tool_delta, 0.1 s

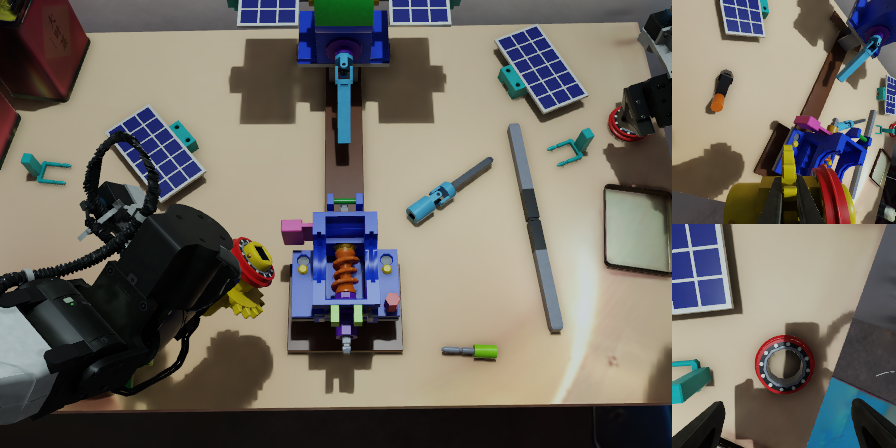R 441 789 532, -10 94 33, 95 0 31, 89. L -139 639 248, 14 78 61, 76 -48 44, 10. Camera 856, -1 91 41, 100 1 0

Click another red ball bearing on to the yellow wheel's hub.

R499498527502502498501 L500500500500500500490
